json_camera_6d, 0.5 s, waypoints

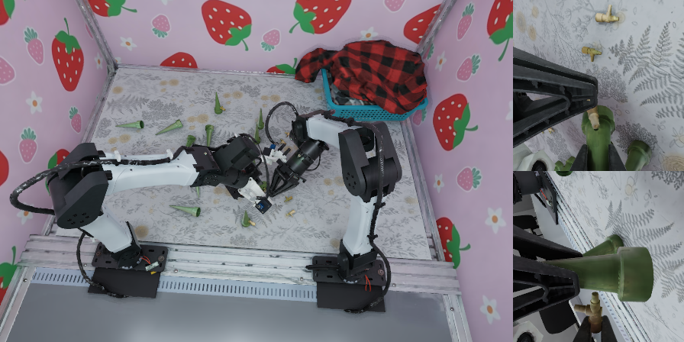R 47 60 860, -65 74 18, 50 23 84, 7. L 3 37 867, 50 21 84, -68 70 23, 15. Camera 876, 2 -49 -87
{"right": {"position": [0.047, 0.060, 0.860], "rotation": [-0.577, -0.632, 0.518, 0.500, 0.227, 0.835], "gripper": 0.007}, "left": {"position": [0.003, 0.037, 0.867], "rotation": [0.540, 0.685, -0.489, -0.679, 0.698, 0.227], "gripper": 0.015}}

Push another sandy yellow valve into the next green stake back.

{"right": {"position": [0.044, 0.058, 0.867], "rotation": [-0.568, -0.638, 0.520, 0.505, 0.229, 0.832], "gripper": 0.000}, "left": {"position": [0.003, 0.037, 0.867], "rotation": [0.539, 0.684, -0.491, -0.678, 0.698, 0.228], "gripper": 0.000}}
